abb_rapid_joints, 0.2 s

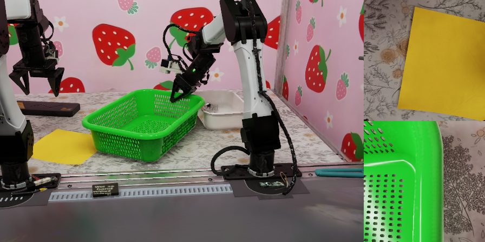R joints 14 114 85 -42 -32 -38, 403 -114 79, 13 58 -81, 86 -47 -20, 17. L joints -4 74 69 -74 1 10, 239 282 168, 18 -4 -98, -26 -97 -1, 88. Camera -891 -11 514, 92 -9 -37, -10 -100 0
T_ROB_R: MoveAbsJ [14.2,113.8,84.7,-42.0,-31.5,-38.4], vmax, fine, tool0;
T_ROB_R: g_MoveTo 17.1;
T_ROB_L: MoveAbsJ [-4.5,74.0,68.6,-74.1,1.3,10.3], vmax, fine, tool0;
T_ROB_L: g_MoveTo 87.8;

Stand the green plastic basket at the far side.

T_ROB_R: MoveAbsJ [14.3,112.5,87.5,-46.0,-30.1,-38.2], vmax, fine, tool0;
T_ROB_R: g_MoveTo 0.0;
T_ROB_L: g_MoveTo 86.4;
